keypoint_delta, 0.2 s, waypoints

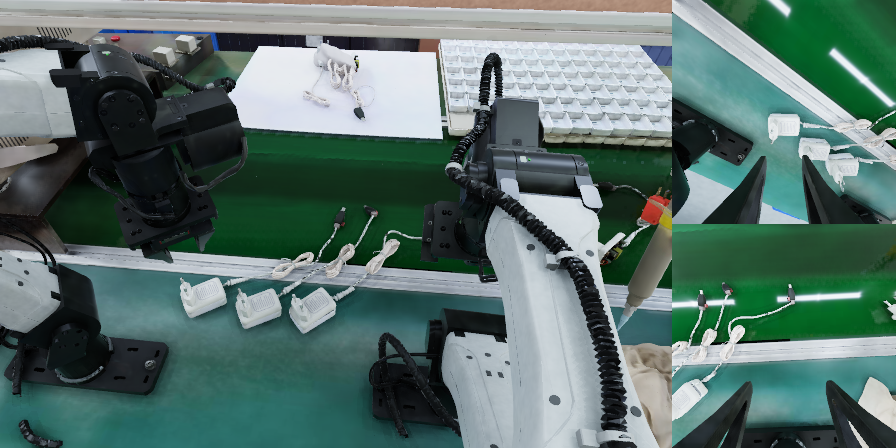R 161 436 368, 7 87 49, 99 0 -15, 74. L -207 432 367, -7 99 14, 88 -1 48, 36. Camera 554, -1 73 69, 100 2 0

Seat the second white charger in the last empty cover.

R500500500495499501504500499 L498484509511504463517502470
